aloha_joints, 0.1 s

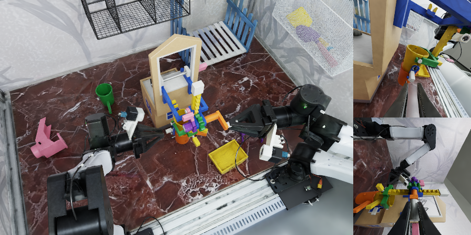R joints 30 28 21 9 -47 -90, 135 -85 280, 23 97 3, -3 -2 100, 15. L joints -11 90 36 13 80 20, 253 85 148, -7 -99 -12, -94 2 35, 19. Camera -105 181 857, 47 -21 -86, -40 -92 0
[-0.187, 1.577, 0.627, 0.229, 1.396, 0.352, 0.20, 0.520, 0.492, 0.370, 0.149, -0.828, -1.572, 0.16]

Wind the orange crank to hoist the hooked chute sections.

[-0.187, 1.577, 0.627, 0.229, 1.396, 0.352, 0.21, 0.505, 0.521, 0.304, 0.257, -0.840, -1.572, 0.00]
